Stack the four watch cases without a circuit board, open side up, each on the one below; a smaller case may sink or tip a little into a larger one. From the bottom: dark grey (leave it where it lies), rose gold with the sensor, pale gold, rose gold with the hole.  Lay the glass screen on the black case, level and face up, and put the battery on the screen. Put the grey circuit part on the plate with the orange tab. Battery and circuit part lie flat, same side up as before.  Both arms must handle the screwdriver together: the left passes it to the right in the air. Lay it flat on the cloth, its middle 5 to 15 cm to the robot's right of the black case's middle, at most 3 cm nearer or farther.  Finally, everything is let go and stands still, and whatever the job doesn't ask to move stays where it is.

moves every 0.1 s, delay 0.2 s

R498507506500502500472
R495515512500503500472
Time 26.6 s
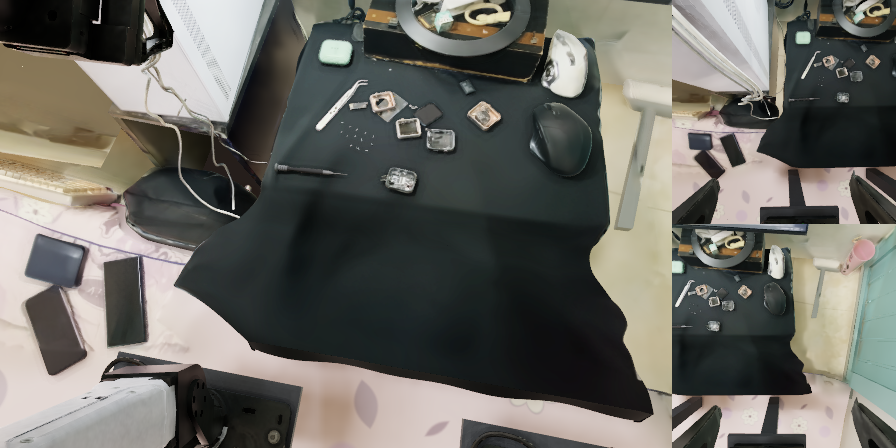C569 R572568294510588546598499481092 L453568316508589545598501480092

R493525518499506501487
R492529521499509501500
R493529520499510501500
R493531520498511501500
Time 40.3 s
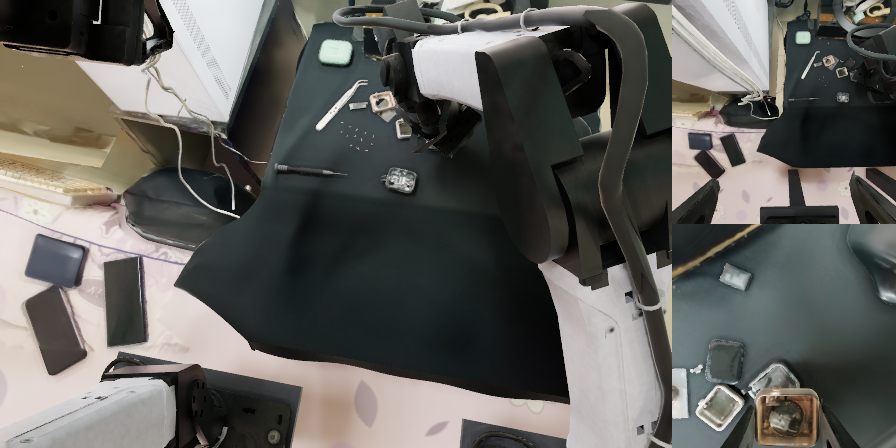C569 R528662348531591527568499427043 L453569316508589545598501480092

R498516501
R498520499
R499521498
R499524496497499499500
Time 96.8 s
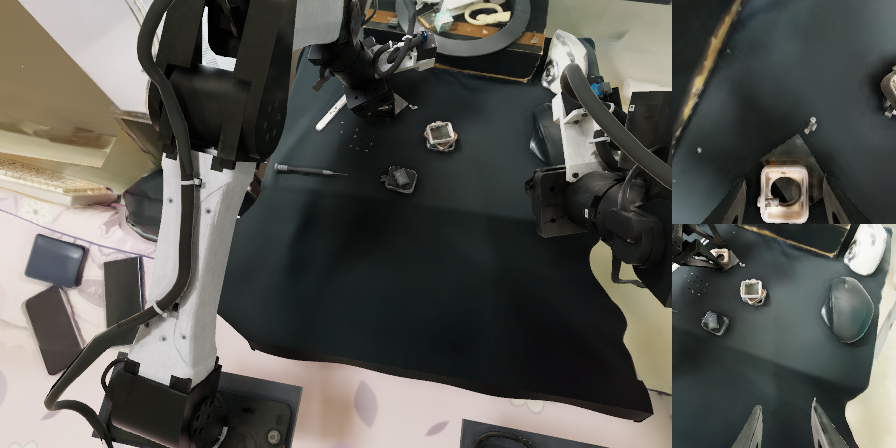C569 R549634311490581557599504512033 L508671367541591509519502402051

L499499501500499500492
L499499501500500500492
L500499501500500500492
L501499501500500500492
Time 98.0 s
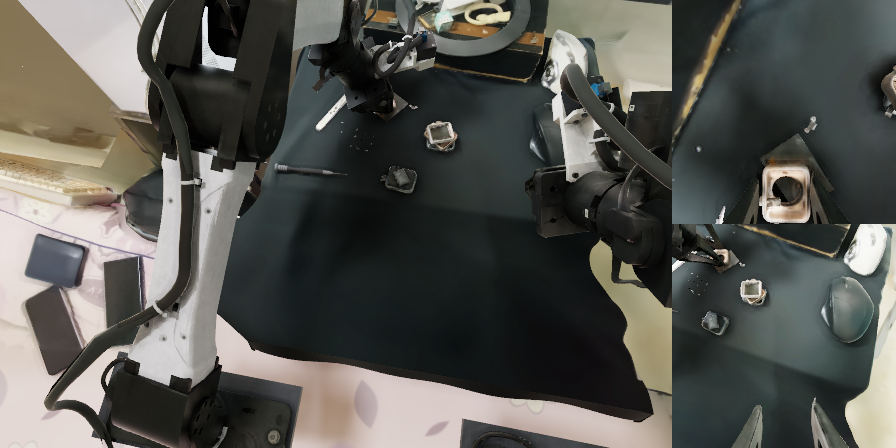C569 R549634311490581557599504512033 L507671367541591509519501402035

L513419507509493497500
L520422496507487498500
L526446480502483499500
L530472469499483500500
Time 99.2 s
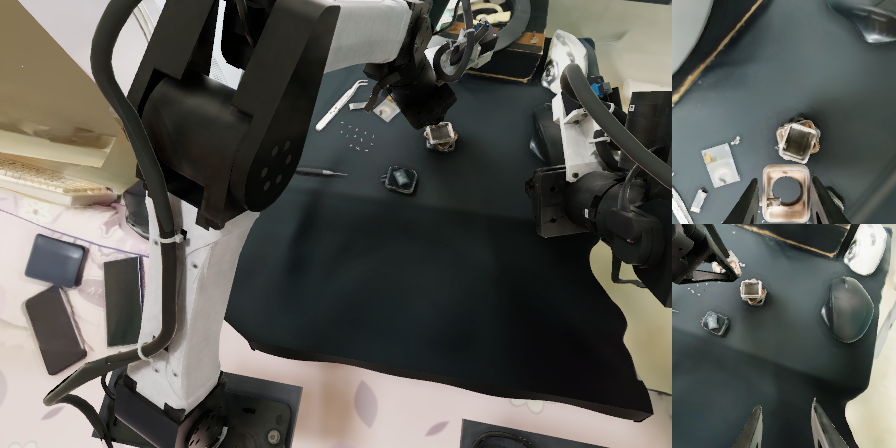C569 R549634311490581557599504512033 L524655350533593518549500413035

L507496494502492499500
L507495496502494499500
L505496497502495499500
L504497497503496499500
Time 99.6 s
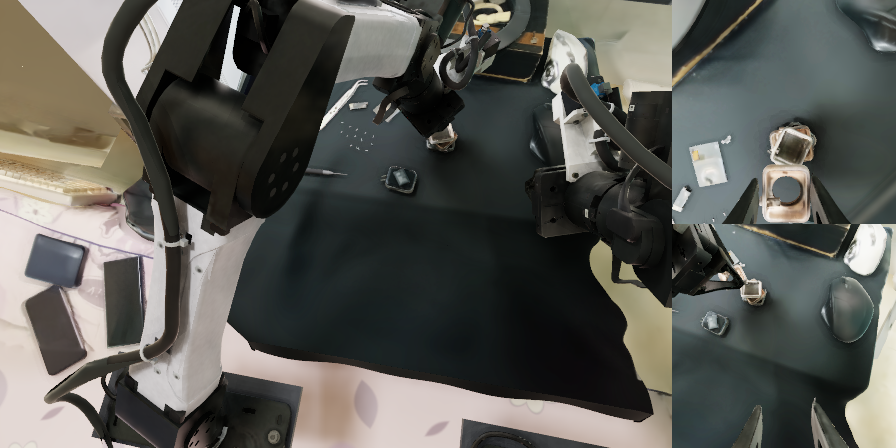C569 R549634311490581557599504512033 L526657349531593521557500418035

L504500496502496500500
L504501494501496500500
L504499496502497500500
L502499497
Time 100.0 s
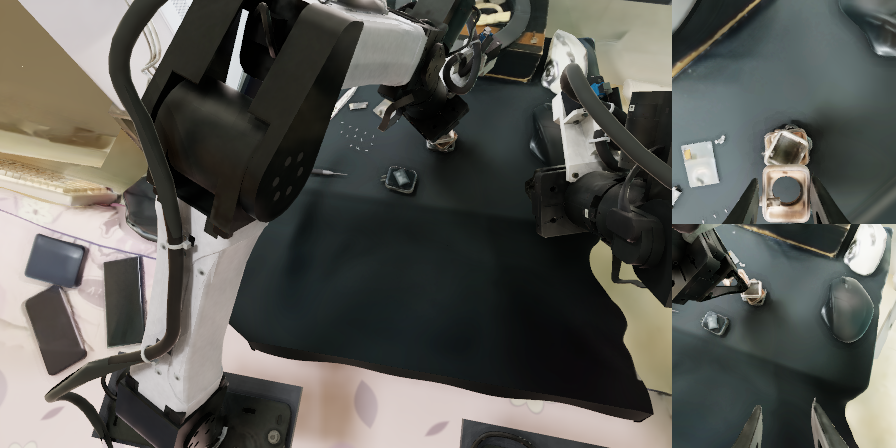C569 R549634311490581557599504512033 L527658348530593522559500419035

L500499498
L501498498
L501498498
L501497498
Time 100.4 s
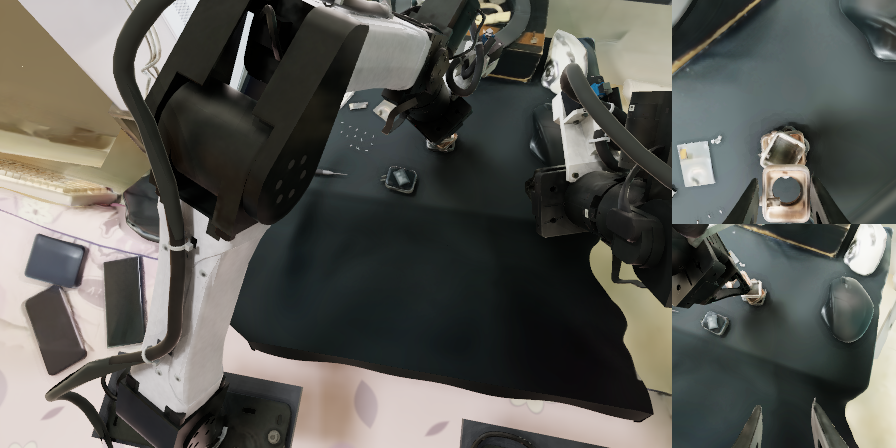C569 R549634311490581557599504512033 L527658348530593523561500421035

L502495500
L501494502
L501493502
L501493502
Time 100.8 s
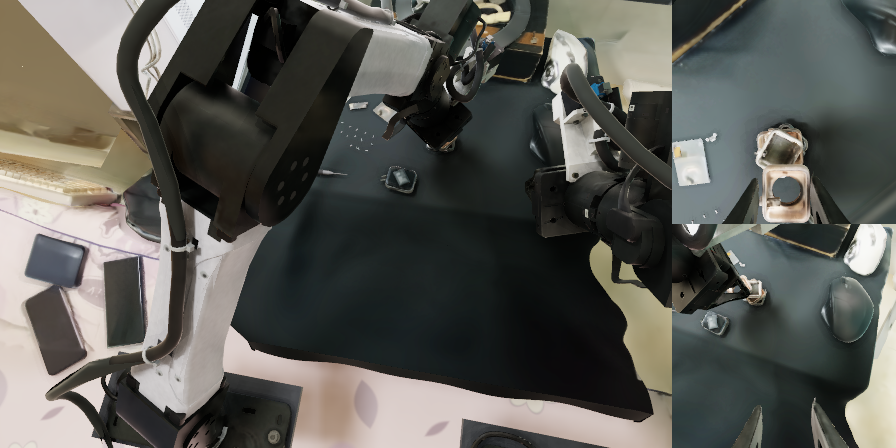C569 R549634311490581557599504512033 L527659347529593523561501421035

L501493502
L502494502
L501496501
hold
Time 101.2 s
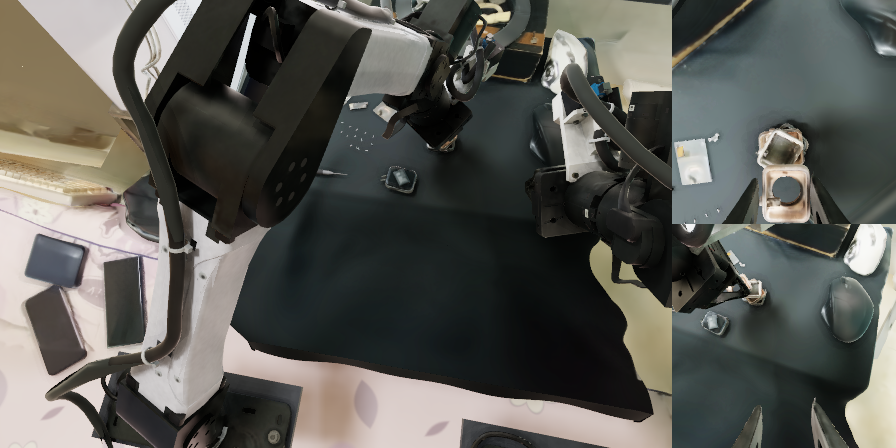C569 R549634311490581557599504512033 L527658347529593524561501421035

hold
hold
L502503506502500498500
L504506510503500497500
L503508509502500497500
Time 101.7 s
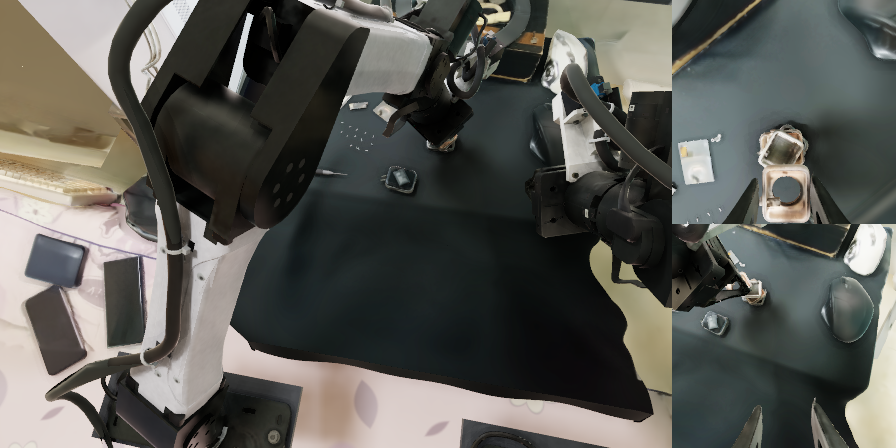C569 R549634311490581557599504512033 L528657348531592525561502421035

L499515504
L498520501
L497524499497500501500
L497525497496500502500
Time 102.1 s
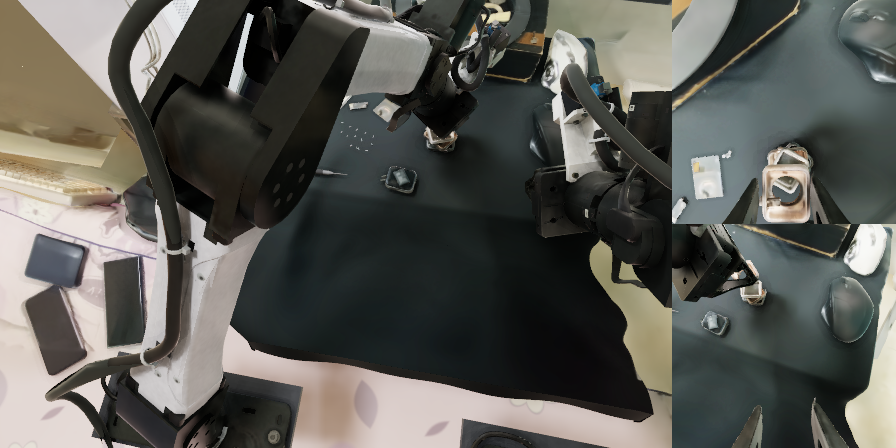C569 R549634311490581557599504512033 L530655351534589531561504421035

L496528496495500502500
L495531495495500502500
L495532496495500502500
L495532495495500503500
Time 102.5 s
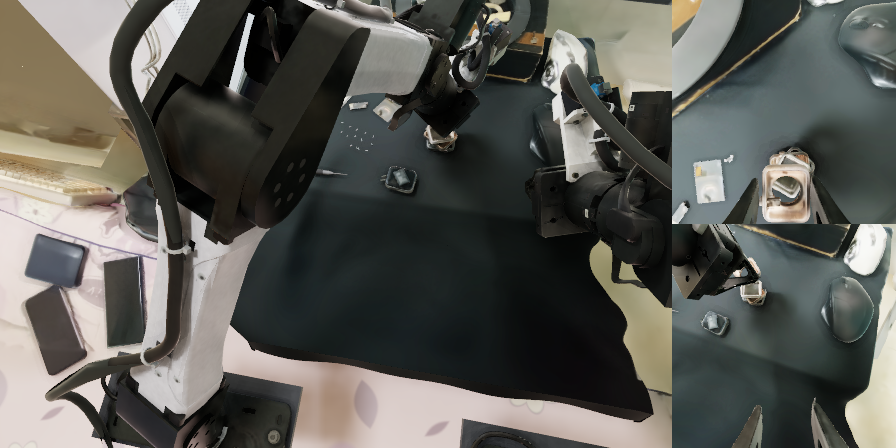C569 R549634311490581557599504512033 L530656352535588532561504421035

L494531494495500503500
L494528495495500502500
L493526495495500502500
L493526494495500503500
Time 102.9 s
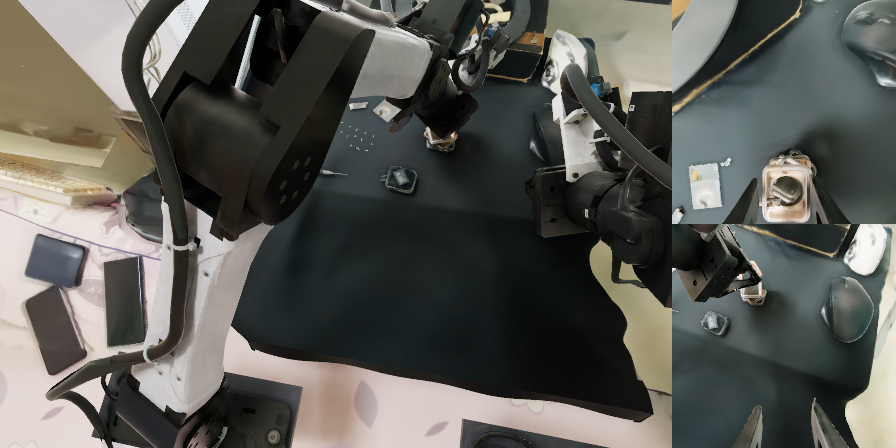C569 R549634311490581557599504512033 L531657352535588532561504421035

L494526494495500503500
L494526494495500503500
L495522495495500502500
L498512497
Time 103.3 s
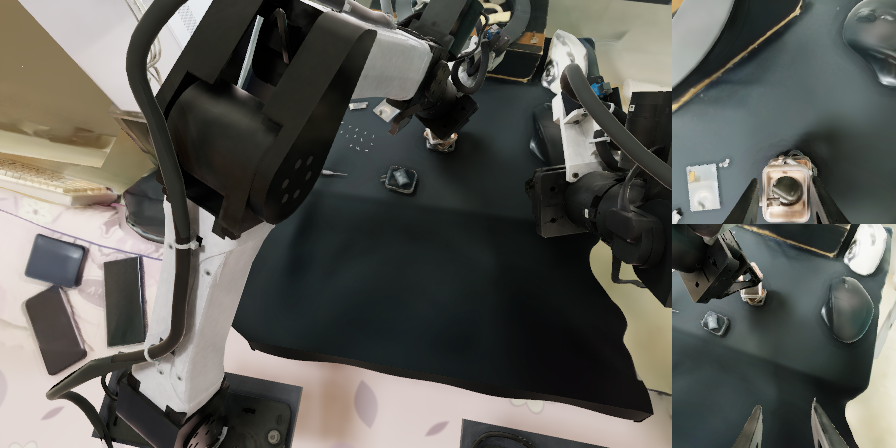C569 R549634311490581557599504512033 L530661351534589530561504421035

L500503500
L501499501
L501498502
L500499502
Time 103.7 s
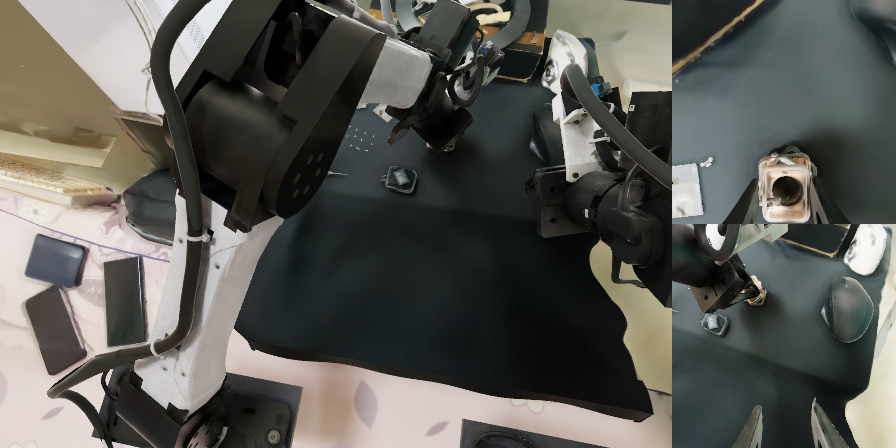C569 R549634311490581557599504512033 L529664350533590527561502420035

L500499502
L500498502
L500498503
L500499503
L500499502
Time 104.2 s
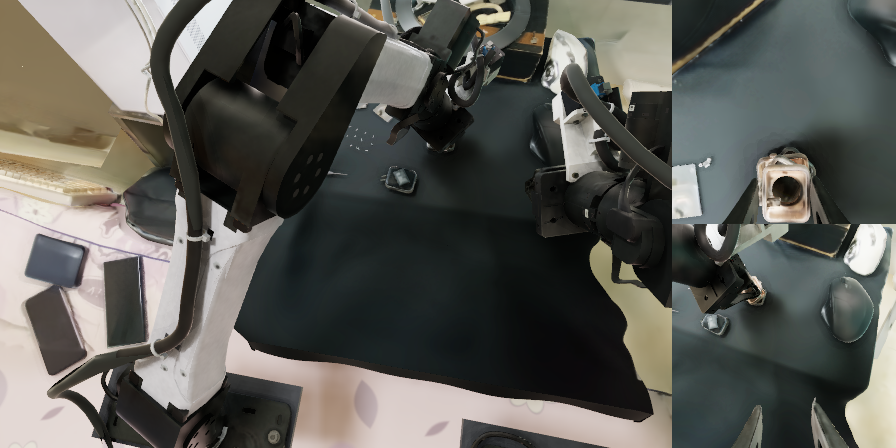C569 R549634311490581557599504512033 L530664350533590527560502420035

hold
hold
hold
L499500500500500500517
L500500500500500500517
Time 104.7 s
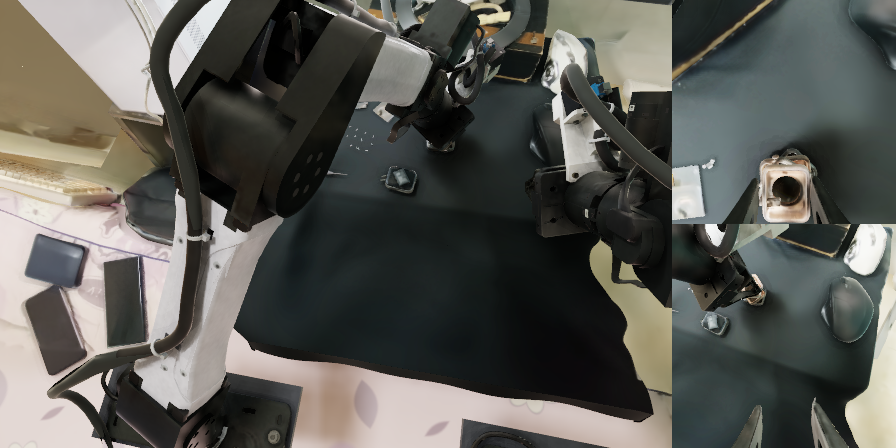C569 R549634311490581557599504512033 L530664350533590527561502420035

L500500500500500500509
hold
hold
hold
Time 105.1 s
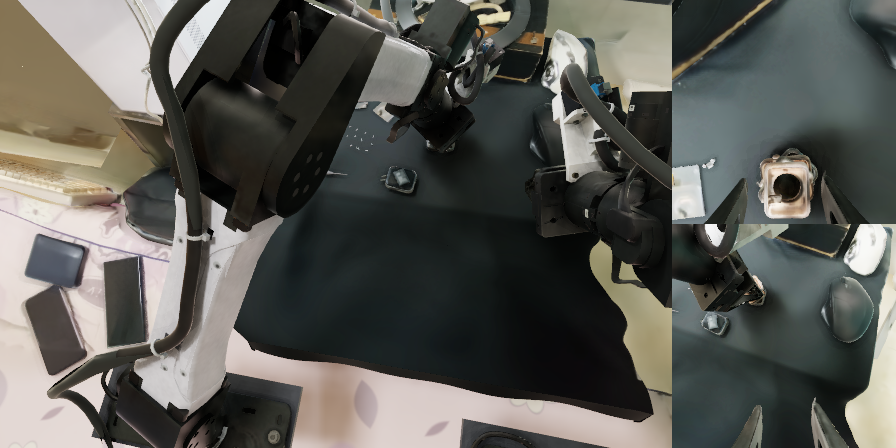C569 R549634311490581557599504512033 L529664350533590527561502420051

L503480505504500498500
L507460509507500496500
L506447508507500496500
L505433507508500495500
L494446514508506495495
L481468519506513497495
L479486515504512499492
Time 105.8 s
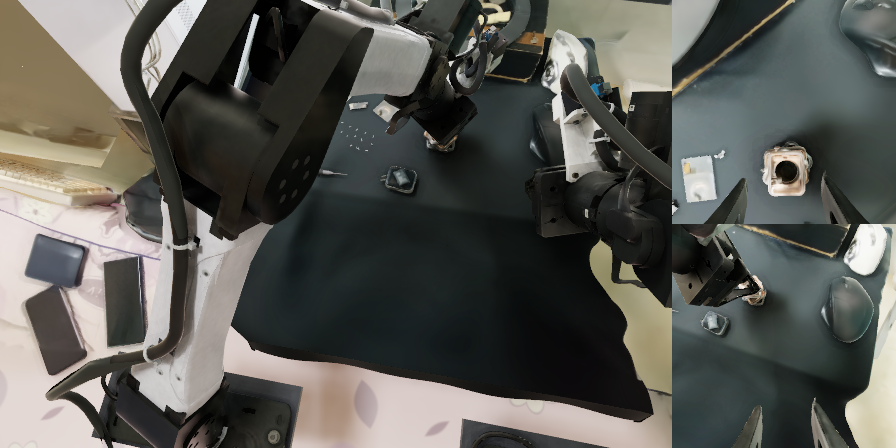C569 R549634311490581557599504512033 L530654351535589529560503420049

L477496515503516500492
L478502513502520500492
L486503509502518500492
L480511510501519501492
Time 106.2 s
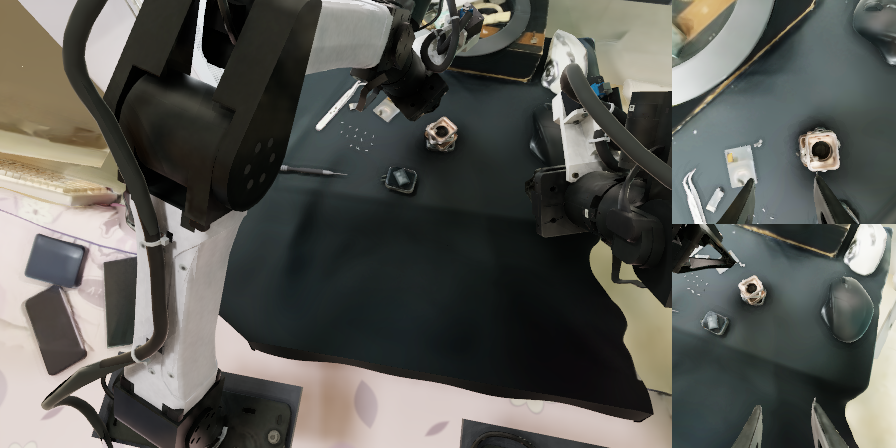C569 R549634311490581557599504512033 L519653358539589525549503413036

L477514509500521501493
L484510509501518500500
L481509510502518500500
L484507509502519500500
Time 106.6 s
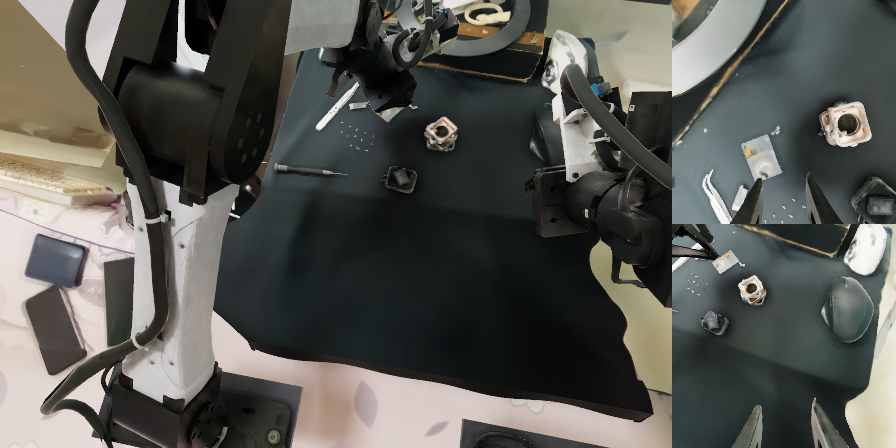C569 R549634311490581557599504512033 L510657361540590517537502407027

L484507510502519499500
L489505507502514499500
L492505505502512499500
L495504504502511499500
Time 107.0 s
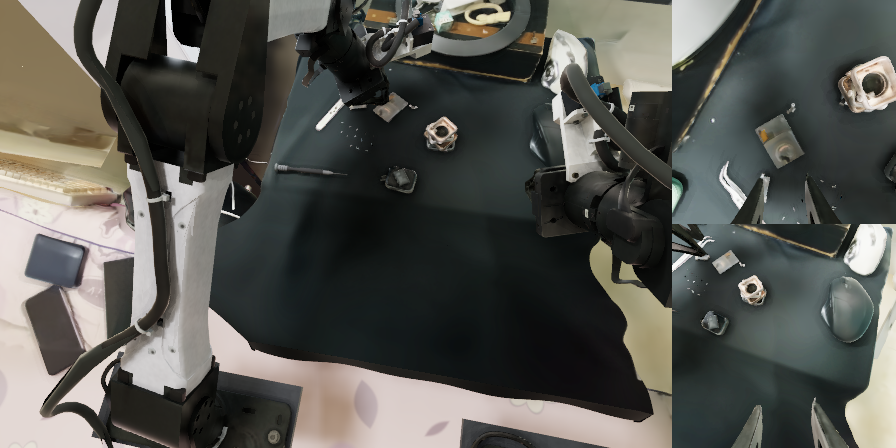C569 R549634311490581557599504512033 L503660364541591511524501403027

L494504504502510499500
L493504503501509499500
L493503503501508499500
L495503503501507499500
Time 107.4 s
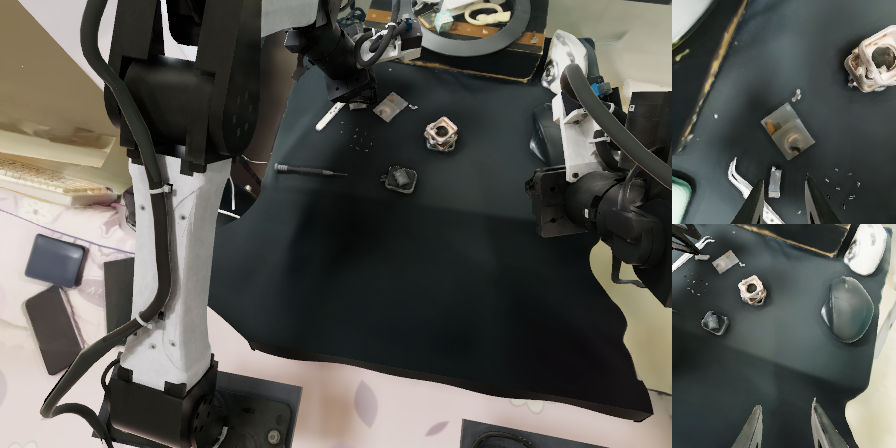C569 R549634311490581557599504512033 L501662365541591508515502401027

L496503503501507499500
L496503503500506499500
L497503502500505499500
L499502501500504499500
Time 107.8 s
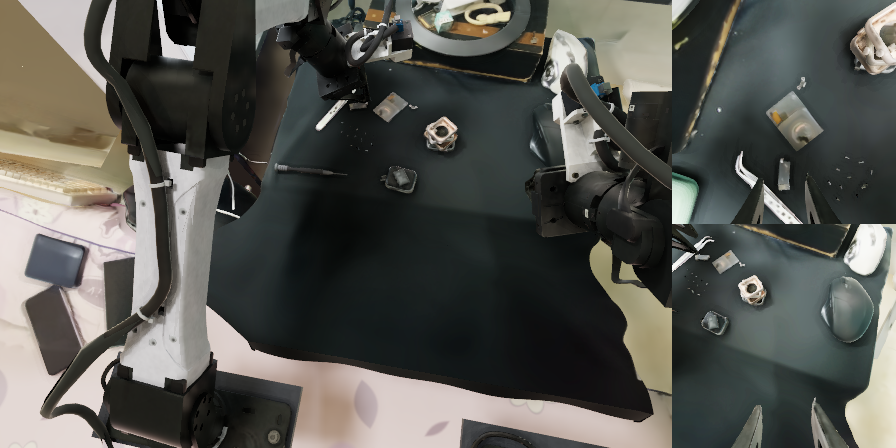C569 R549634311490581557599504512033 L498663367542591506510502401027

L501500499500503499500
L502499499
L503499499
L503499499
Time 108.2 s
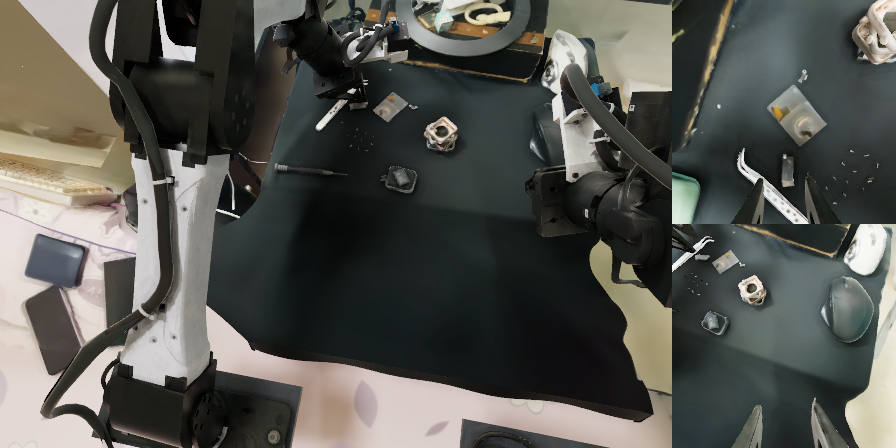C569 R549634311490581557599504512033 L497663367541591505508502400027

L502500499
L502500499
hold
hold
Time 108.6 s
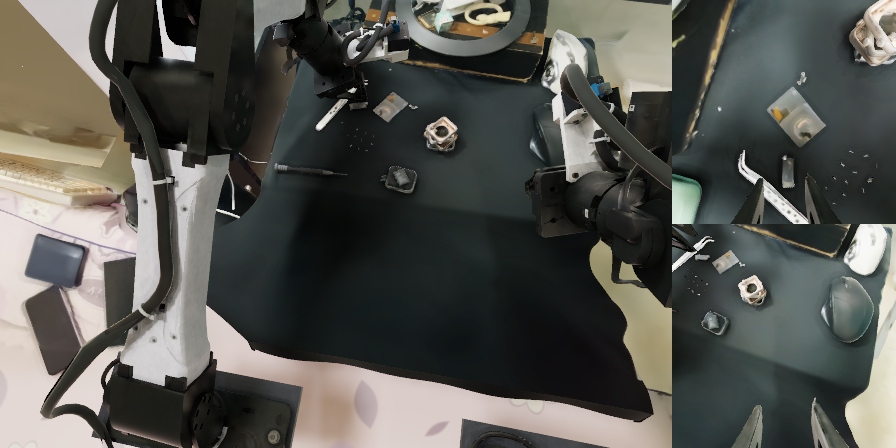C569 R549634311490581557599504512033 L498663367542590505507502400027

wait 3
L500507499
L500512499
L499516497499501501500
L499515498
L500510499
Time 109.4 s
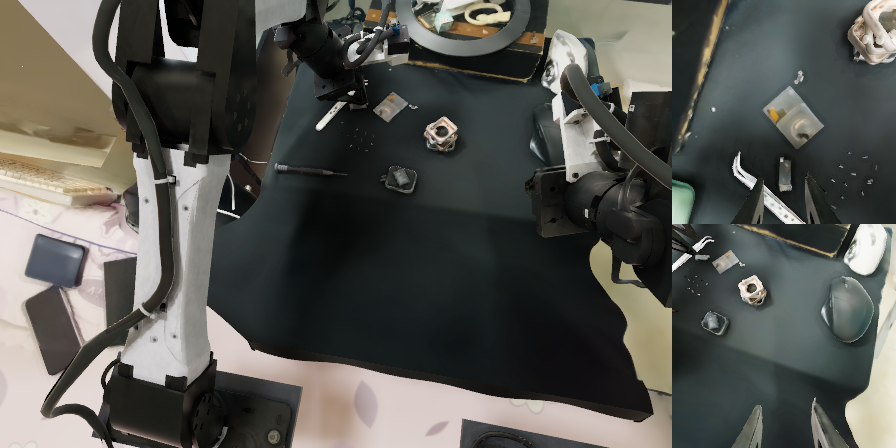C569 R549634311490581557599504512033 L498665366542591503506501400027

L501507502
L501507502
L500509501
L500509501
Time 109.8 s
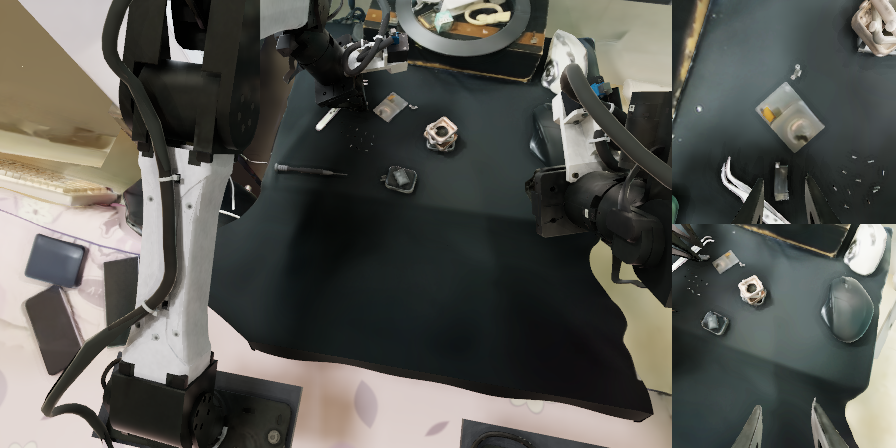C569 R549634311490581557599504512033 L498668366542591503506500400027

L500509501
L500507501
L500504501
L500503501
